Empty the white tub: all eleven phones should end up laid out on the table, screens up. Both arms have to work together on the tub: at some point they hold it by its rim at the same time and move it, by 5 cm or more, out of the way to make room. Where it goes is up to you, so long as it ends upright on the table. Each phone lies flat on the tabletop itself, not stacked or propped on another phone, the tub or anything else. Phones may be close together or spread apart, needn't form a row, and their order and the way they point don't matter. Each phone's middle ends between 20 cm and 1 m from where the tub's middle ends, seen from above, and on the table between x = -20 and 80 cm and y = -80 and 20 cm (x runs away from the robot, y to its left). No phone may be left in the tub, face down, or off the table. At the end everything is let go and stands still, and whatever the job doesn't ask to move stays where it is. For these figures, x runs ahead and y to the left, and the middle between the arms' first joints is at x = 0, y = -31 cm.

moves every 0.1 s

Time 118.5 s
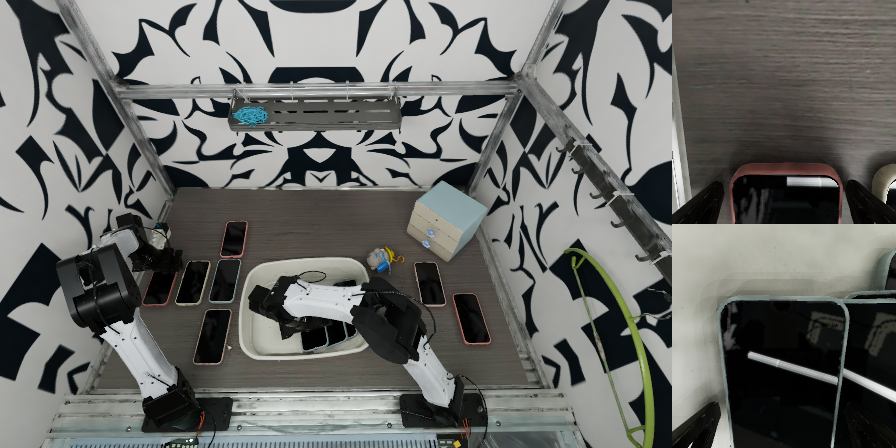C551 R482722332523594526594472519088 L364724382497596529600503500090

R509518505499500497489 L499503507503500501500
R509517505499500496494 L499503507
R510516503498500495500 L499503506
R510516502498500495500 L499503506
R510516502498500495500 L499503506
R510516503498500495480 L499503506
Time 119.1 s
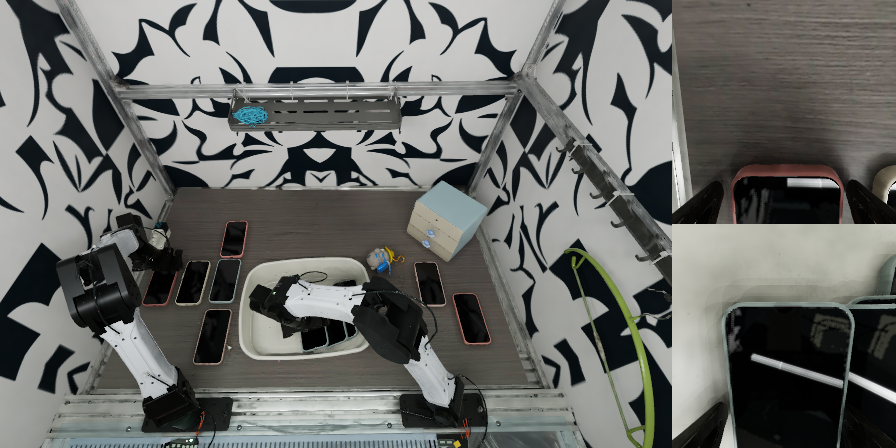C551 R481723333521594526595474519077 L364724383496596529600504500090

R510516503498500495480 L499503506
R510515502498500495487 L499503505
R509515502498500495487 L499503503
R509515502498500495487 L500503501
R505499501498500495490 L502491499
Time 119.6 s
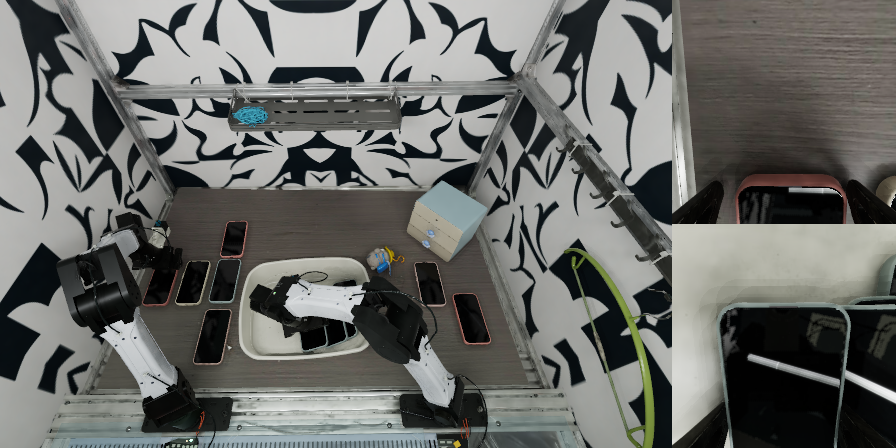C551 R481723333521594526595473519074 L363724385496595532600505500090

R501482499498500495490 L502478497
R500460499498500496490 L519466491499499498500
R499440498498501499490 L534453487500499497500
R507437497499502501490 L544450486501498496500
R517443495498502501490 L548455484502498496500
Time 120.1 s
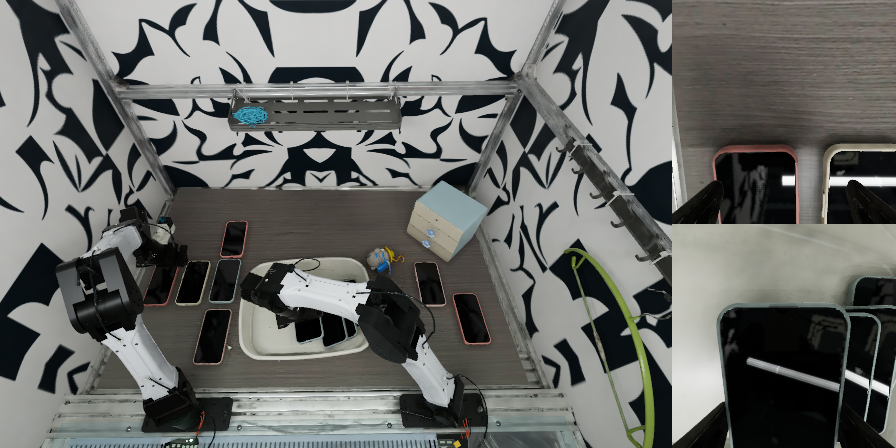C551 R479710334522594526594473518074 L372715382499595530600502499090

R525447492498503501490 L545467481500497495500
R520456494498502502490 L533480482499496495500
R526464497499503504490 L532480484499496494500
R534472497499503506490 L535477485501496494500
R543477495499503506490 L542473483501496494500
